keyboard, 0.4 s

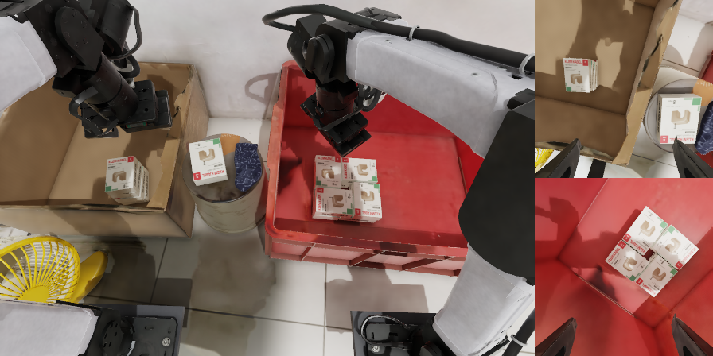R 131 481 323, 20 97 15, 54 1 -84, 84. L -220 418 293, -5 97 23, 98 0 20, 83. Camera 730, 0 90 43, 100 0 0

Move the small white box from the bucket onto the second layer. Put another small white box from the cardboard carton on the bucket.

R> a45 r21 s10 k2 q14 l1 L> a32 f24 w4 k1 e1
